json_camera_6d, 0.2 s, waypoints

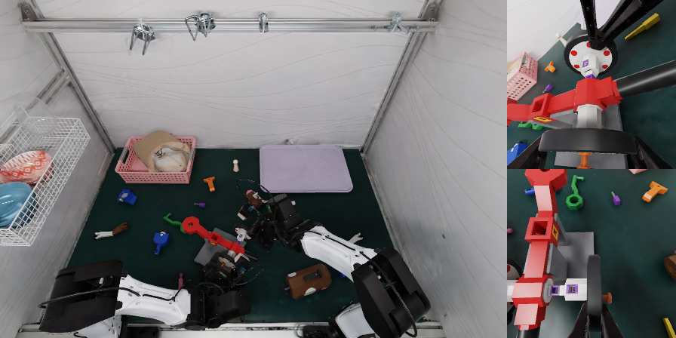R -8 203 866, -65 20 73, 45 -67 58, 12. L -82 288 824, 12 -42 90, 76 62 19, 76. Camera 900, 0 -65 -76
{"right": {"position": [-0.008, 0.203, 0.866], "rotation": [-0.610, -0.712, -0.349, 0.454, -0.675, 0.582], "gripper": 0.012}, "left": {"position": [-0.082, 0.288, 0.824], "rotation": [0.636, -0.661, -0.398, 0.761, 0.621, 0.187], "gripper": 0.076}}

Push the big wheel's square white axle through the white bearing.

{"right": {"position": [-0.008, 0.207, 0.864], "rotation": [-0.604, -0.720, -0.342, 0.470, -0.669, 0.576], "gripper": 0.000}, "left": {"position": [-0.083, 0.288, 0.824], "rotation": [0.637, -0.660, -0.397, 0.761, 0.622, 0.187], "gripper": 0.034}}
